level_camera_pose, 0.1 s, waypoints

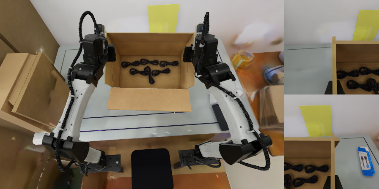R 213 498 513, 7 38 92, 100 -4 -5, 4. L -172 503 528, 3 39 92, 100 -1 -3, 4. Camera 895, -2 88 48, 100 2 0
R553625378507538592600496495004 L457626382503539592600499497004

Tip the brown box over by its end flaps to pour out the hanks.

R551616375504519598600496497000 L454615375500519598600500500000
